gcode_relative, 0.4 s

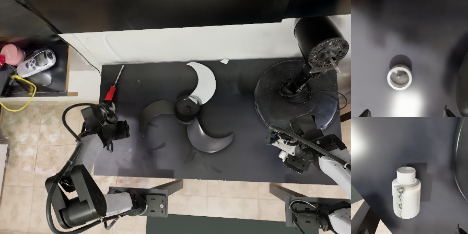R 193 -227 111, -1 5 -100, 89 -45 -3, 76. L 274 412 85, 25 4 -97, 19 -98 1, 62. Camera 147 0 1081, 17 18 -97, 3 -98 -18

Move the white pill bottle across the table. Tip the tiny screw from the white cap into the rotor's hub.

T1 G91 G1 X-1.4 Y-0.6 Z-9.7 A0.4 B-0.1 C-0.2 S75.3
T2 G91 G1 X1.0 Y0.1 Z-9.5 A0.3 B-0.2 C-0.1 S61.8
